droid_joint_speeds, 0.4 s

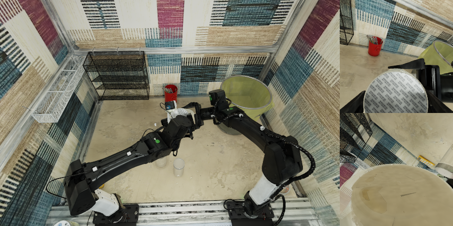R joints 22 97 78 -19 -54 108, 363 -16 253, 13 92 -36, -80 -12 -59, 82. L joints -58 84 73 -16 -40 -39, 323 4 308, 90 -24 -36, -11 -93 34, 85. Camera -120 56 885, 63 -1 -78, -3 -100 -1

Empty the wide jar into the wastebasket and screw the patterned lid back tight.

[0.00, 0.00, 0.01, 0.00, 0.00, 0.00, 0.56, -0.13, 0.10, 0.43, -0.68, -0.22, -0.78, 0.52]
